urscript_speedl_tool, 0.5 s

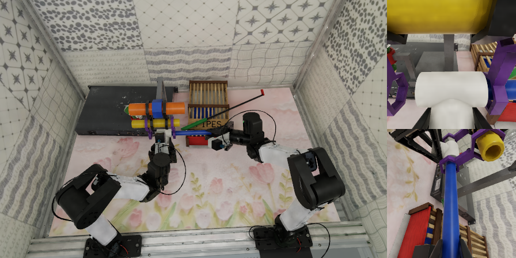R 49 774 512, -88 29 37, -2 -81 59, 19. L -131 798 492, -1 19 98, 100 -1 1, 41. Camera 928, -2 82 57, 100 2 0

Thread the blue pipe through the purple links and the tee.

speedl(in_tool([0.026, 0.001, 0.055, -0.01, -0.01, 0.00]), a=5) # right
rq_move(255) # right
speedl(in_tool([-0.002, -0.006, -0.002, 0.02, 0.00, 0.02]), a=5) # left
rq_move(255) # left
